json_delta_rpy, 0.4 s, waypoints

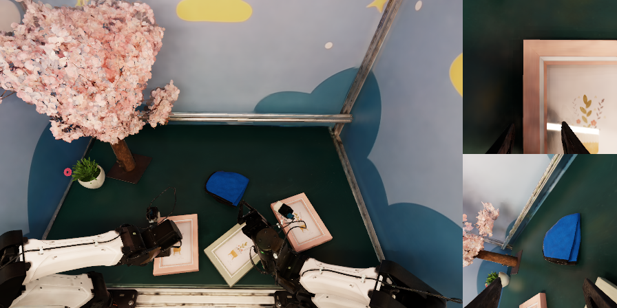R 242 -134 134, 93 29 -22, -3 -52 -85, 85. L 173 166 29, 45 5 -89, 12 -99 0, 49. Camera -130 -75 868, 64 0 -77, 1 -100 0

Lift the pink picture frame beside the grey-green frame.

{"right": {"rotation": {"roll": 0.0, "pitch": 0.0, "yaw": 0.1}, "grip": 0.90}, "left": {"position": {"x": -3.7, "y": 3.1, "z": -14.0}, "rotation": {"roll": 0.3, "pitch": 0.1, "yaw": 0.1}, "grip": 0.52}}
